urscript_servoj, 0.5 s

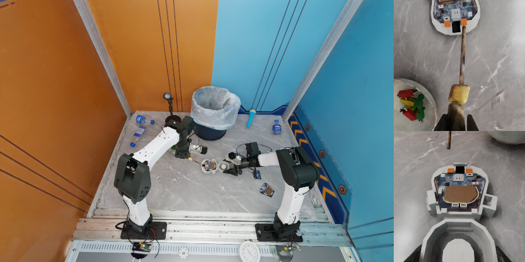R joints 12 114 50 -1 -60 -62, 320 -89 19, 3 89 -46, 100 -3 0, 62. L joints -27 103 90 -69 5 71, 319 124 137, 9 -14 -99, -98 14 -11, 19. Camera -119 75 865, 64 0 -77, 1 -100 1
servoj([0.2058, 1.9854, 0.8785, -0.0229, -1.0477, -1.0737]) # right
rq_move(85) # right
servoj([-0.4788, 1.7919, 1.5786, -1.2077, 0.0834, 1.2336]) # left
rq_move(203) # left

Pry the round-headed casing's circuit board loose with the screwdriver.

servoj([0.2090, 1.9929, 0.8577, -0.0487, -1.0402, -1.0738]) # right
rq_move(198) # right
servoj([-0.5629, 1.8592, 1.6647, -1.2438, -0.0771, 1.1279]) # left
rq_move(255) # left
